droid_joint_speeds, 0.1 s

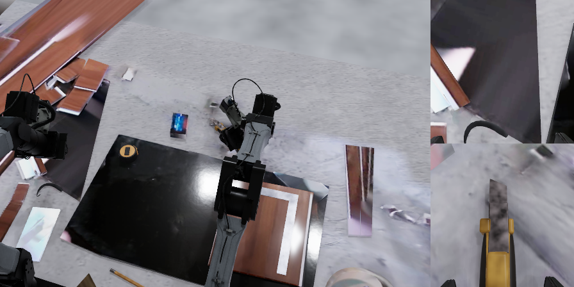R joints 1 155 135 -40 -35 -45, 611 -115 25, 39 59 -71, 83 -56 -1, 65. L joints 13 80 59 -42 -1 0, 327 312 139, 44 13 -89, 25 -97 -1, 82. Camera -194 -309 1035, 59 18 -79, 29 -96 0

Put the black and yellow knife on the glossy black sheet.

[0.00, 0.02, 0.03, -0.02, 0.00, 0.00, 0.29, 0.00, 0.00, 0.00, 0.00, 0.00, 0.00, 0.11]
